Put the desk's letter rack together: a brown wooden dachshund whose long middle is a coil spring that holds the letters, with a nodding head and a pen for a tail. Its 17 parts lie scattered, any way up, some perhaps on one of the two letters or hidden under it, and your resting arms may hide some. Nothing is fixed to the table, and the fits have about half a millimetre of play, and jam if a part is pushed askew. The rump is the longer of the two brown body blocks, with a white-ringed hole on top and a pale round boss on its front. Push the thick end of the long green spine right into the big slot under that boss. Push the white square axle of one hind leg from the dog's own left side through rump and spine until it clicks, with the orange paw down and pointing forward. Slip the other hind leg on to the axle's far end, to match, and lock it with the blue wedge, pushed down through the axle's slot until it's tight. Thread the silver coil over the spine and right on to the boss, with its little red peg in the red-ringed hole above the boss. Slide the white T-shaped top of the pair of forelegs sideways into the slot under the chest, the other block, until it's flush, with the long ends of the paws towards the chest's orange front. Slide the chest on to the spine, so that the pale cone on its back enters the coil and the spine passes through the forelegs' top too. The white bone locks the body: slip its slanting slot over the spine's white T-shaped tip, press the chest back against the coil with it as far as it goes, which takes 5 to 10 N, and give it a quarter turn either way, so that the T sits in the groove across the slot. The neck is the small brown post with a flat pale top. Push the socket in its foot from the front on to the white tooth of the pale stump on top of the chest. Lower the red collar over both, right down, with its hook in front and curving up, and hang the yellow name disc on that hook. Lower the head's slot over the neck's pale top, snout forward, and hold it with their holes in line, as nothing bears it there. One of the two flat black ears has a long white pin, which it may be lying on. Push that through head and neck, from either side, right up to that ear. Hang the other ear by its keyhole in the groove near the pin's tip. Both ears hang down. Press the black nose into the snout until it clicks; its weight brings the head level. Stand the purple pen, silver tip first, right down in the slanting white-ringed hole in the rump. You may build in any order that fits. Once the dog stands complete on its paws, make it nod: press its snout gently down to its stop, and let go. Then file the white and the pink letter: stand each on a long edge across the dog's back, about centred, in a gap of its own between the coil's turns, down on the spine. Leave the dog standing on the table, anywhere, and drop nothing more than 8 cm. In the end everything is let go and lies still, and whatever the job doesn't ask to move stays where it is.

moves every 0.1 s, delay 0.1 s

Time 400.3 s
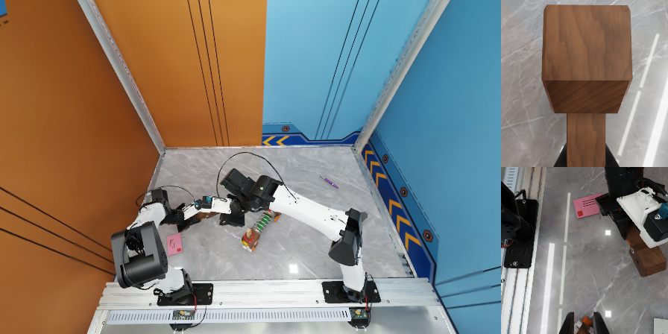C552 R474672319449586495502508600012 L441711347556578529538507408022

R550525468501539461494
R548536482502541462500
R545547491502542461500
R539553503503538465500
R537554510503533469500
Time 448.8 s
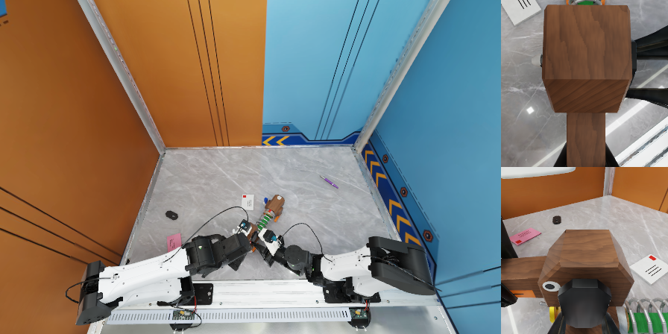C552 R501694319422525557559501581031 L488693310530586542581500441022

R498499500
R497499500
R497499500
R498499500
R498499500
R498499500
R498499500
hold
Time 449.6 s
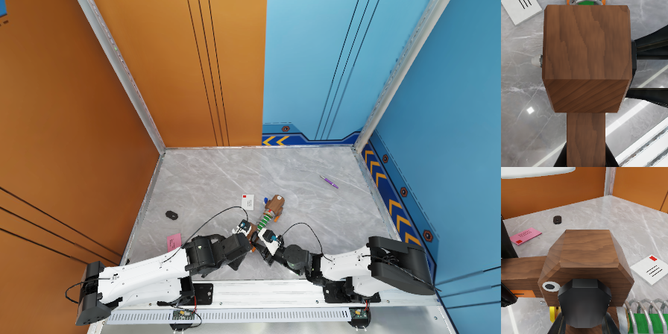C552 R501694319421525557559501581031 L488693310530586542581500442022

hold
hold
L501500500500500500514
L501500500500500500513
L501500500500500500511
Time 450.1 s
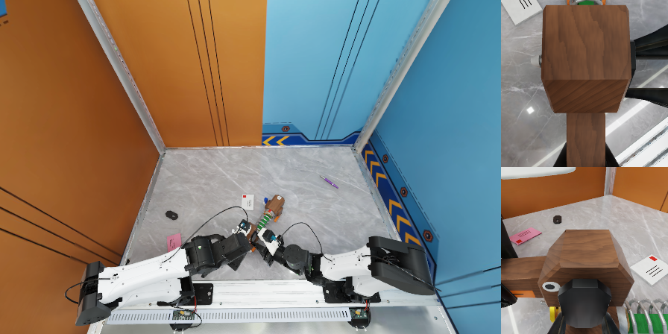C552 R500694319421525556558501581031 L488693309531586541581499441029

L497500503501497501500
L497501503501497501500
L497500503501497501500
L496498502501498501500
L496496501
L494489497
L492481494501498502500
L487469491501496501500
L483460489501495501500
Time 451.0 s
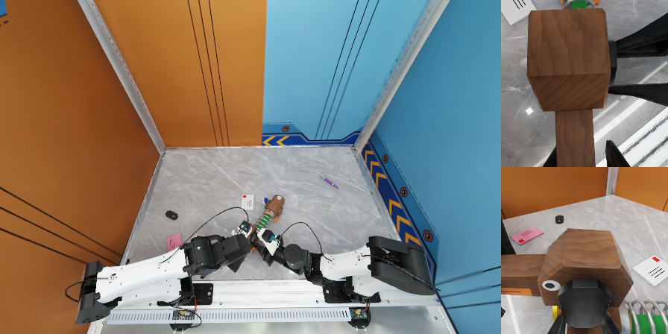C552 R500694319421525555557501582031 L488691308531586540580499440035

R502500501 L474463510503482500500
R502500502 L465471530503471501500
R502500502 L456486548504461503500
R502500502 L446498558504456507500
R502500502 L440506557504457509505
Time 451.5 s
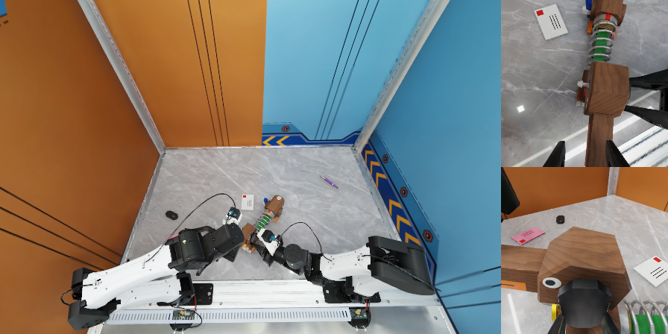C552 R500694319420525555557501582031 L481677317525582552594493466035

R502500502 L438509555504458509505
R502500501 L436508551506459508508
L434509547506459507505
L430515541505459508507
L427520536503459509505
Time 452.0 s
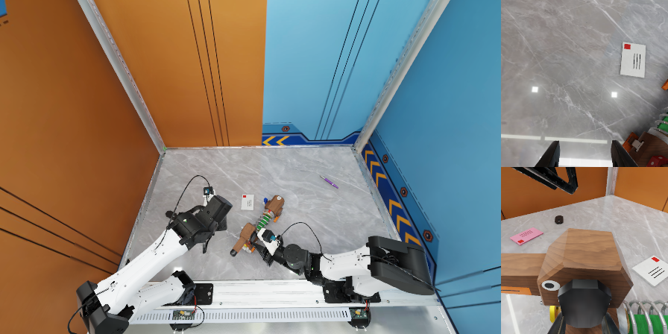C552 R500694319421525556558501582031 L463680337496580560599495513045

L426525529503460509507
L425527524503460509505
L427534518503459509507
L429539515503459509505
L434547509503460509500
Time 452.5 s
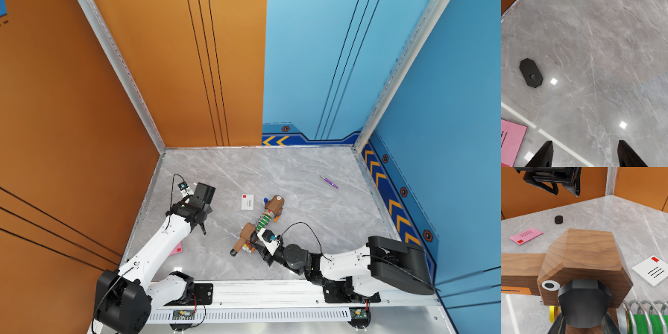C552 R500694319421525556558501582031 L439690350465578553582497558056

L437550504504461510500
L444545499504466510500
L449538496504472509500
L457525496504480508500
L464518496502487508500
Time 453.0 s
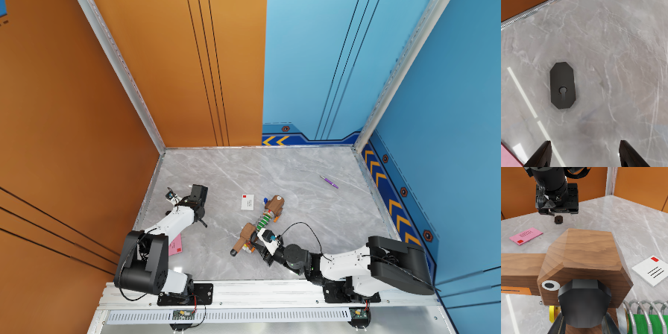C552 R500694319421525556558501582031 L421710354445575537554498584057

L473511495500492508500
L478509492497494508500
L482506487495495508500
L483506484493496508500
L484506481491496508500
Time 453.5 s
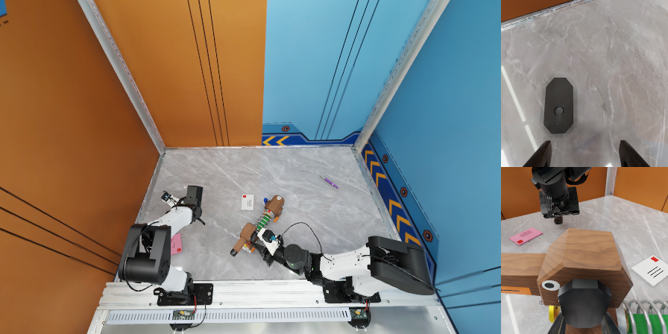C552 R500694319421525556558501581031 L417712358443571540549490587057

L484507480491496508500
L484507479491495507500
L484507479491495507500
L487506481491496507500
L491505485492497505500
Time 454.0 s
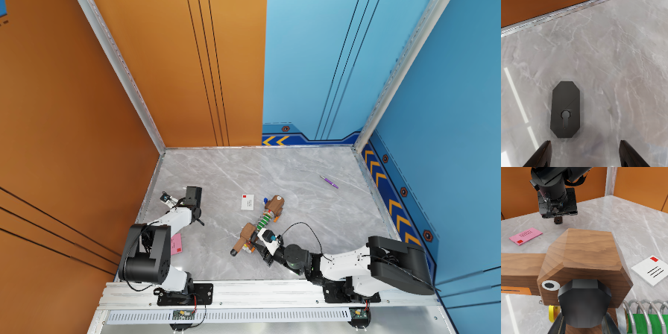C552 R500694319421525556558501581031 L415713356440571538547493588057

L495503490495498503500
L497501494497499502500
L499500498
hold
hold
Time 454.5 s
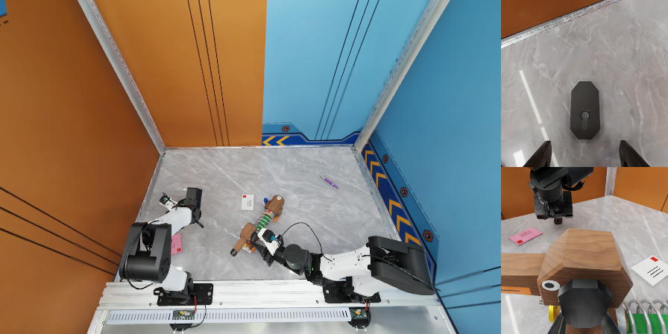C552 R500694319421525556558501581031 L413714353436570532546501589057

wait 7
L497503503
L492506505
L488509508
L487511509
L489511510
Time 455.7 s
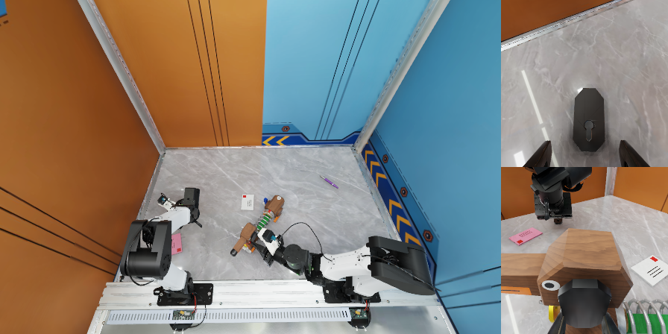C552 R500694319421525556558501581031 L410715353435570530544502590057

L492510511501503498500
L496509509502503498500
L500509507502504498500
L503508505502503498500
L503507504501503498500
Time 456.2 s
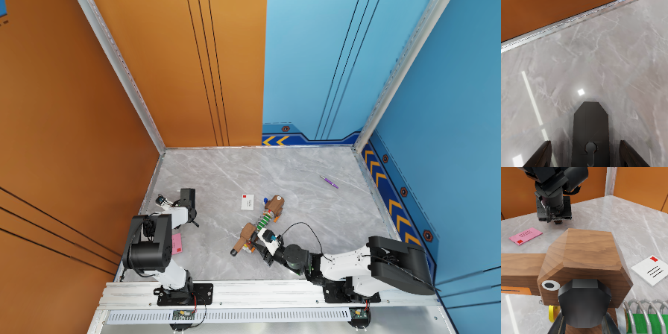C552 R500694319421525556558501581031 L406719355435569531544502590057

L503504504
L503504503
L503503503
L503503502
L503503502
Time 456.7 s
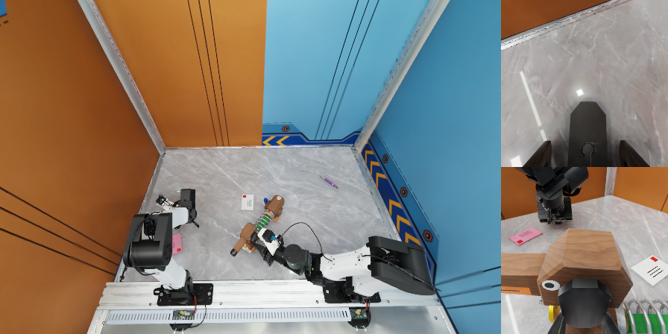C552 R500694319421525556558501581031 L406720356435569531544501590057

L503503502
L502503501
L501502500
hold
hold
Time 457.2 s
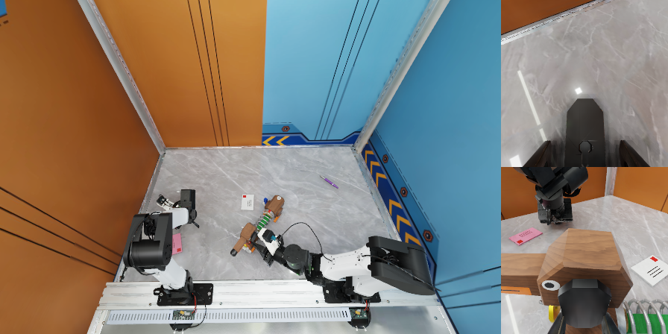C552 R500694319421525556558501581031 L407721356437570532546500589057

hold
hold
L500500500500500500460
L500500500500500500460
L500500500500500500462
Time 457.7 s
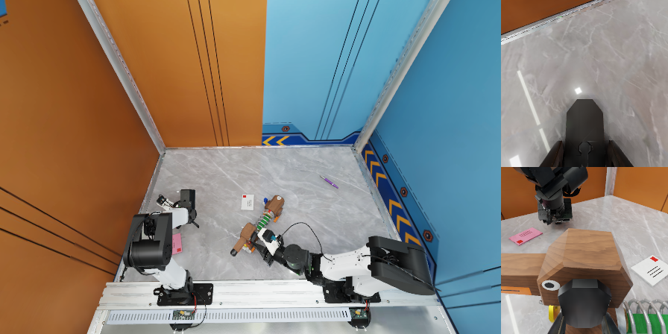C552 R500694319421525556558501581031 L407721356437570533546500589035

L500500500500500500469
L500500500500500500469
L500500500500500500469
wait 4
L500496501
L500493501
L504483503499501498490
L507474504498502497490
L522470508494506489490
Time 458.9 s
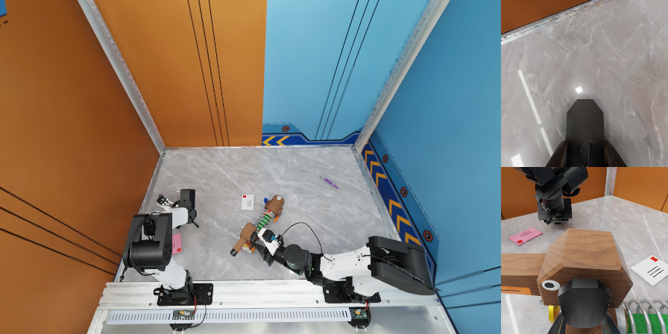C552 R500694319421525556558501581031 L407719356438572531547502588032

L536471512491510482490
L551476506485513475490
L562482496480514471490
L567484482476513468490
L569484472473511467490
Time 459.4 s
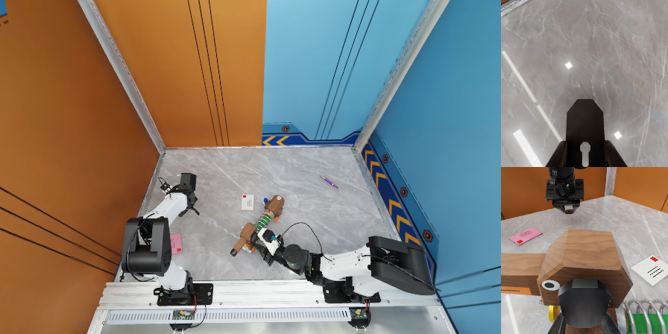C552 R500694319421525556558501581031 L423707363464588530559496580032

L570486462470509466490
L570485456468508466490
L571482450468505465490
L571479448467503465490
L570475447466501466490
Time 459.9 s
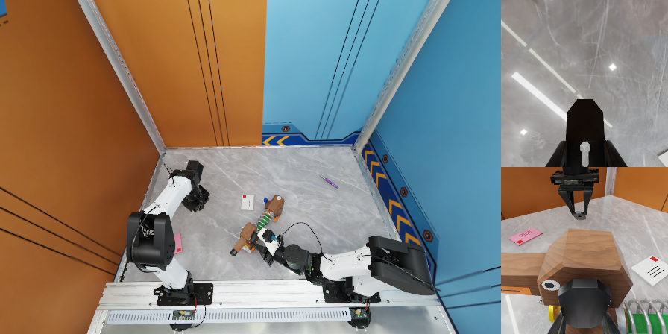C552 R500694319421525556558501581031 L447701355506600504567493574032

L569473448465499467490
L568468449465497468490
L566464450464495468490
L560462456467493472490
L554462461469492476490
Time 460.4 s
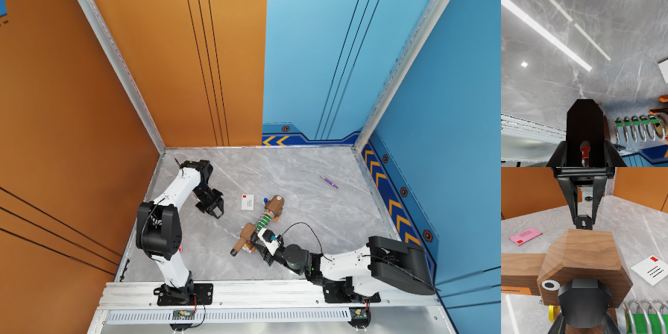C552 R500694319421525556558501581031 L471694342542586471565494576032

L544468467476493483490
L536473471482494489490
L525480477487495494490
L517484481490496497490
L509487485492496498490
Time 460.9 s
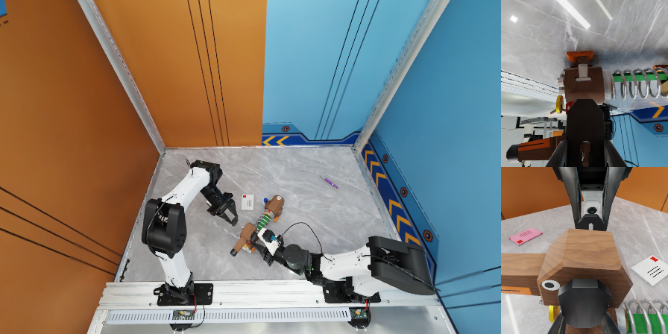C552 R500694319421525556558501581031 L483689335554574460562497578032

L506488487493497498490
L504488488494497498490
L504488489495498499490
L503488489495498499490
L503488489495498499490
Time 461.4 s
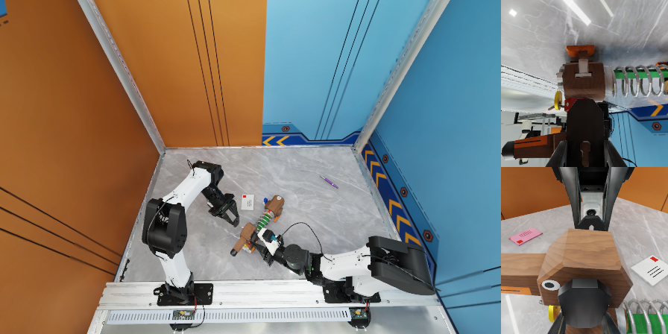C552 R500694319421525556558501581031 L484689335555573459561498579031

L503489489495498499490
L502491491496499499490
L501495494497500500490
L500499497
hold
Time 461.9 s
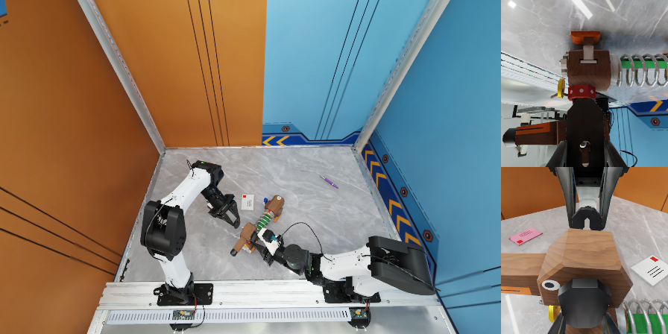C552 R500694319421525556558501581031 L484686332556571457560501580031

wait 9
L502500499501499500490
L503500497
L506500495501498500490
L508500493502497499490
L508499494502497499490
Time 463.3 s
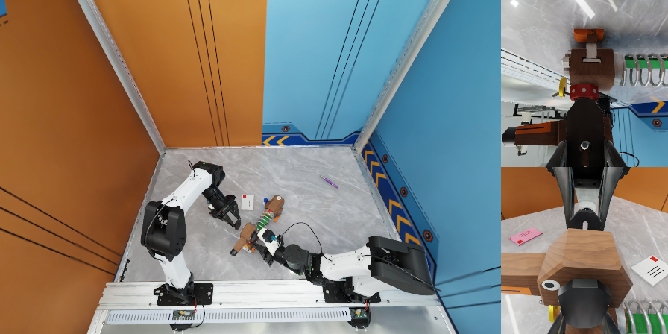C552 R500694319421525556558501581031 L486686330555571456560502580031

L507498496502498499490
L505498500502498499490
L503499500
hold
hold
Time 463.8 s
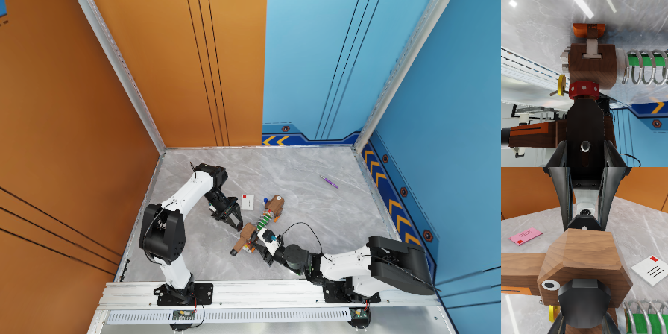C552 R500694319421525556558501581031 L487686329556571458559502581031

hold
hold
hold
hold
hold
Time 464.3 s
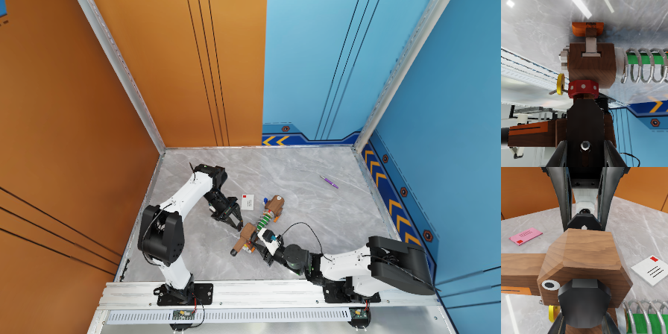C552 R500694319421525556558501581031 L488686329557572459558500581031

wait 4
L500500499
L501500499
hold
L501500499
hold
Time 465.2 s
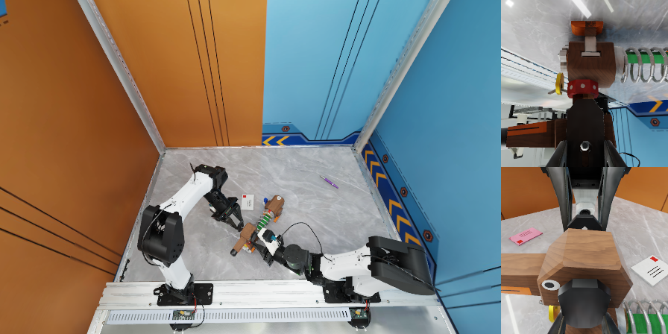C552 R500694319421525556558501581031 L488686329557571459558500581031

L501500499
hold
L502500499
hold
hold
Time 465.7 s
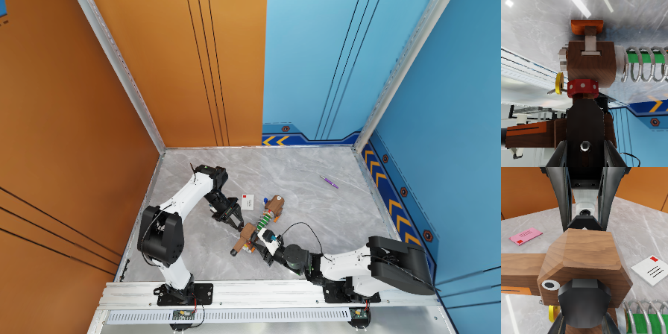C552 R500694319421525556558501581031 L488686328557571459558500581031

L501500499
hold
L503500498
L504500497
L507500495500500499490
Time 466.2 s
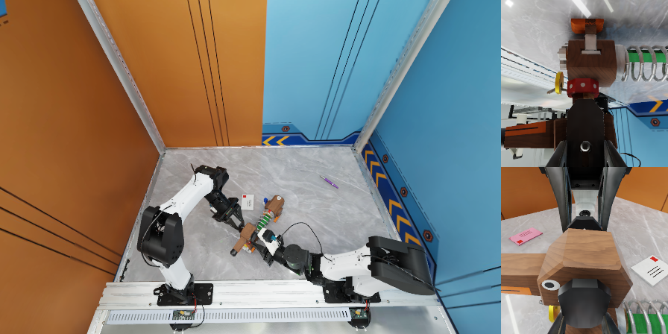C552 R500694319421525556558501581031 L489686328557571459558500581031

L508500495
L507500496
L506500497
R500499501 L504500498499499499490
R499499501 L503499499
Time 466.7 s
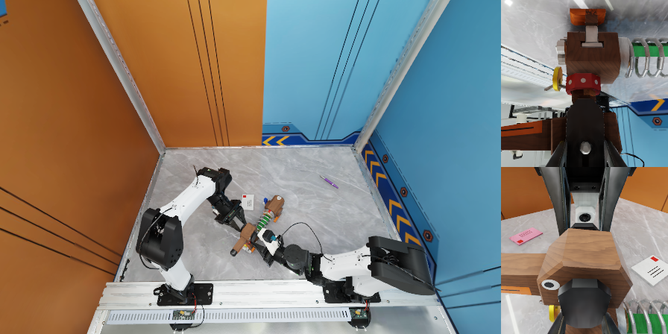C552 R500694319421525556558501581031 L491686326557571459558500581031

R499499500500500501490 L504499498
R499498500 L504498498498500498490
R499498500 L504498498
R499498501 L504498498
R499499500 L503499498499501499490
L502499499
L502499500
L502499500
L502499500
L502500500
L502499500
L502499500
L502499500
L502499500
hold
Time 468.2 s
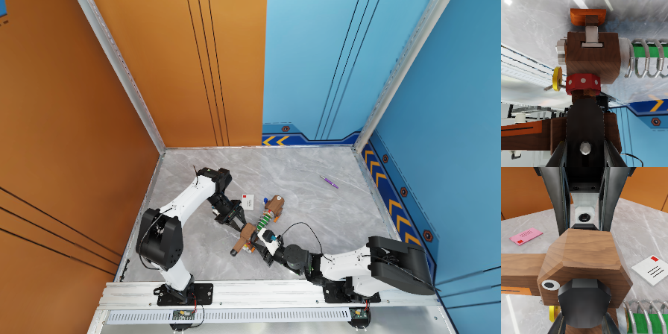C552 R500694319421525556558501581031 L491686326557571459558500581031

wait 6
L501501500500500500490
L500502500501500501490
L499502501
L499503501
L499503502
L498504502501499502490
L498504502
L499505502
L499506501
L499508501
L499509501
L499510501
L499511501
L499511501
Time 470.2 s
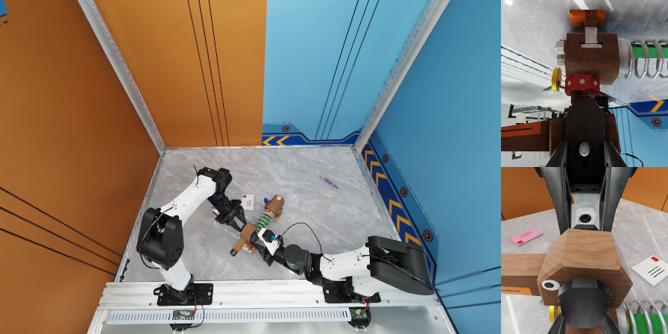C552 R500694319421525556558501581031 L491686326557571459558500581031

L499510501
L499510501
L499510501
L499510501
L499510501
L499510501
L499509501
L499509502
L500508502
L500508502
L499508502
L499508502
L500508502
L500508502
L499508502
L499508502
L500503500
L501498499503500503490
L501499500503500504490
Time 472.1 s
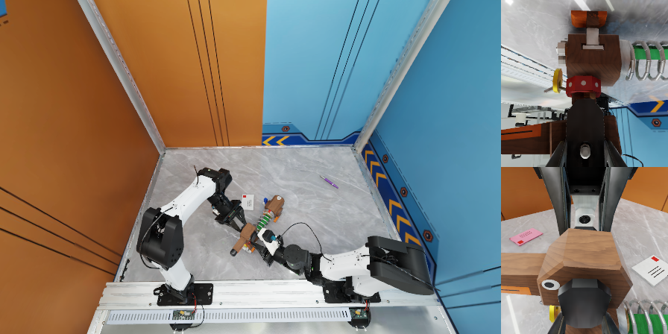C552 R500694319421525556558501581031 L491686326557571459558501582032

L501499500504500504490
L500499501505500504490
L499500502505500504490
L498500503505500503490
L497500504505500503490
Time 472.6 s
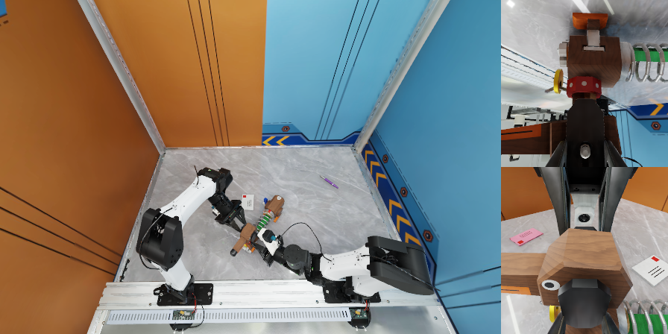C552 R500694319421525556558501581031 L491686326556573459557502582032

L497500503505500503490
L497500503505500503490
L498501502504500503490
L499501501504500503490
L500501501504500503490
L501501500505500503490
L500502501505500503490
L498503502504500502490
L498504502503500502490
